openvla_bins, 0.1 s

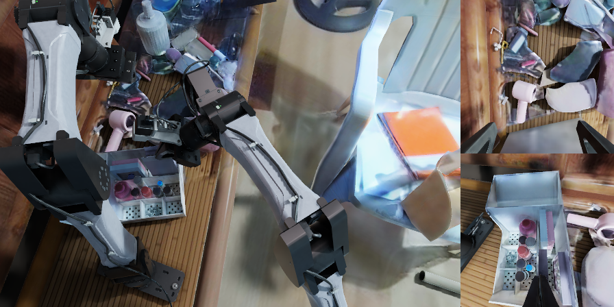R -152 3 684, -75 37 54, -12 -89 44, 2. L -264 -178 710, 3 11 99, 99 10 -5, 87. Camera 803, 0 -39 -92

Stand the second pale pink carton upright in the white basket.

128 128 128 129 127 128 1 128 128 128 128 128 128 243
